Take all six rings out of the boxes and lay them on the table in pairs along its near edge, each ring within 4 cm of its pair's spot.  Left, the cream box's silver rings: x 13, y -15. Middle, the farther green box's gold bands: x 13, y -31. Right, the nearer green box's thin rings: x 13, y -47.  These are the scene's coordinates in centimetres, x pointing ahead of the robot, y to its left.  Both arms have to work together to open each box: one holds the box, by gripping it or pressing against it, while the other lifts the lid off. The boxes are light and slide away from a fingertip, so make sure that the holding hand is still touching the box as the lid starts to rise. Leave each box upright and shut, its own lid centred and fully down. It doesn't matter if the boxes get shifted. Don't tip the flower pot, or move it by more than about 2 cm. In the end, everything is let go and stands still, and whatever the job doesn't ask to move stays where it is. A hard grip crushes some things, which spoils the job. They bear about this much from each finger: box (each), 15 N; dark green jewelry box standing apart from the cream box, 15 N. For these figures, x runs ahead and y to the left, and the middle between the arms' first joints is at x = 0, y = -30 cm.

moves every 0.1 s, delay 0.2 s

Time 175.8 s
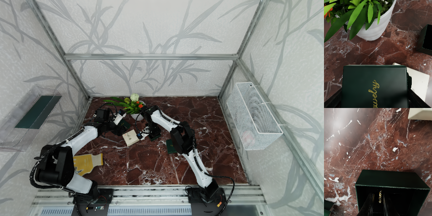C551 R487722366495600497444500583016 L436701374534578552581504442085

R501505500
R501504500500499499495
R501504500500499499495
R501504500500500499494
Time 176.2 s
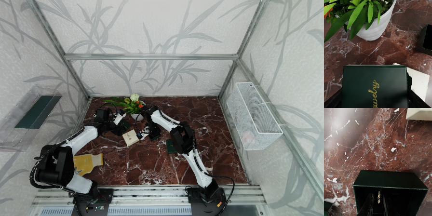C551 R487723366495600497444500583016 L436701374534578552581504442085

R501504499499500499495
R502504499499500499495
R502504499499500499495
R502504498
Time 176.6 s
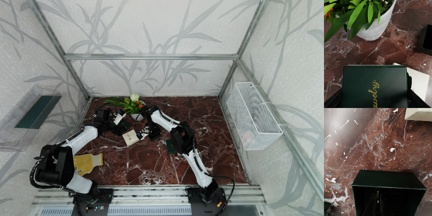C551 R486723367494600498444499583006 L436701374534578552581504442085

R502504498
R502504498
R502504498
R502504498499500499507
R502504498
R502499498
R502495498
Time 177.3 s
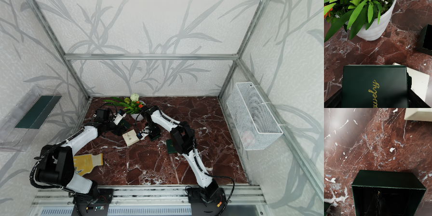C551 R486723367494600498444499583002 L436701374534578552581504442085

R502488498
R502481499
R502472499
R500465501
R501463500
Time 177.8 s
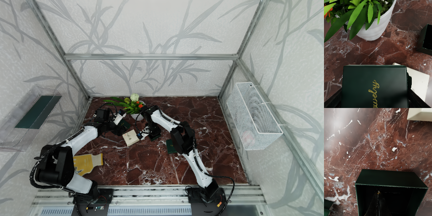C551 R487721366495600497443500582002 L436701374534578552581504442085

R502465498
R504476496
R504486495498501498500
R505494495497501497500
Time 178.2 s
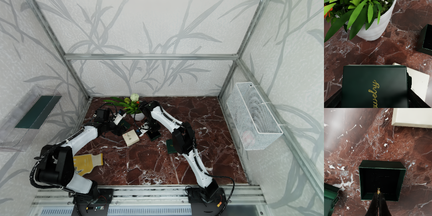C551 R486711368493600499443497582002 L436701374534578552581504442085

R503495497
R501494499
R501493500
R500493500
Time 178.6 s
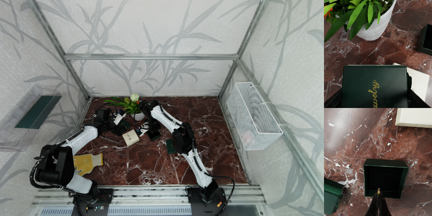C551 R487710367496600496443501582002 L436701374534578552581504442085

R500496500
hold
hold
hold
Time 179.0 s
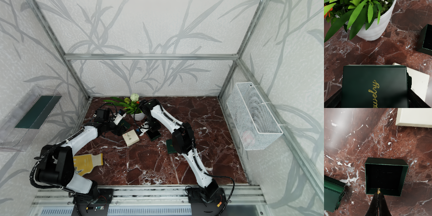C551 R487709366496600496443501582002 L436701374534578552581504442085

hold
hold
R500499489504498507500 L506499491498505498500
R500498478507496513500 L512498483497509495500
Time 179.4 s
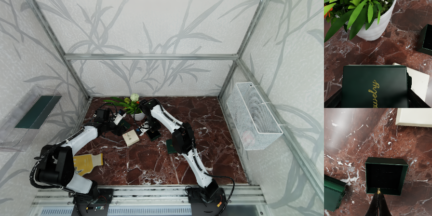C551 R487709366496600496444501583002 L436701374534578552581504442085

R500491466510495517500 L520497473495511493500
R488474472516494524500 L526496466495512493500
R478470476518493526500 L527496464495512493500
R478477472516493524500 L533497466495512493500
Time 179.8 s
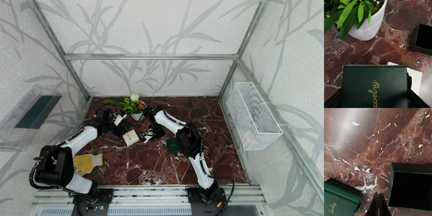C551 R494714356495600494444502583002 L439700371539578549578500438085

R482485469514494522500 L536499470494511493500
R485489465512494521500 L539501472494511493500
R485487477510496518500 L529501478494507494500
R484486478511496519500 L529502488494506494500
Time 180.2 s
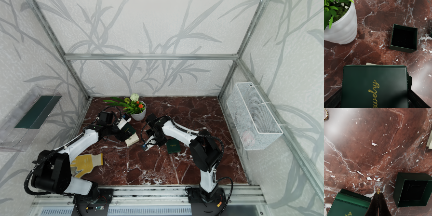C551 R493711343479598504440484578002 L449699363549577542570494429085

R485488475511497519500 L532503497494506494500
R490492463510496519500 L539504504494507493500
R488489472509497517500 L533502506496506494500
R486490475509497519500 L529500510497505494500
